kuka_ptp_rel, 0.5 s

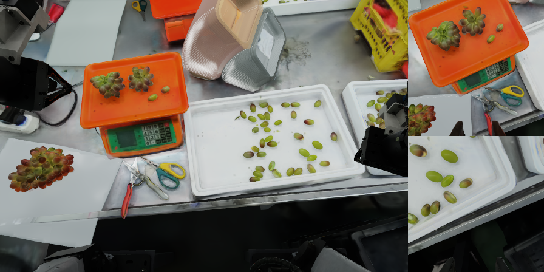R joints -36 78 58 -62 -3 -15, 207 -352 191, 15 -5 -99, -35 -94 -1, 34. L joints 10 73 86 -74 14 21, 288 222 360, 52 -15 -84, -26 -97 1, 25. Camera 50 -29 654, 43 3 -90, -1 -100 -4

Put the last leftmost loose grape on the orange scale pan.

END
